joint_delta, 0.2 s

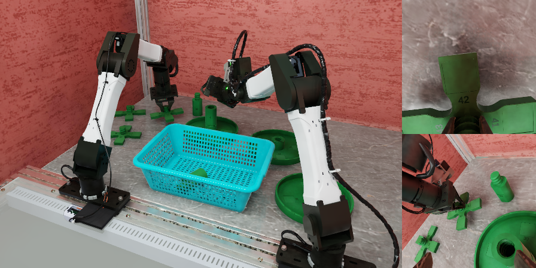R joints 41 123 88 15 -15 30, 445 132 176, 52 78 -34, 58 -61 -54, 75. L joints 3 129 106 -50 -4 -28, 501 350 54, 27 9 -96, 53 -85 7, 23. Camera -559 -265 618, 80 35 -49, 40 -92 -1

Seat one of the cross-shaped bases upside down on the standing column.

R500500500501500500501 L524351327707608372477
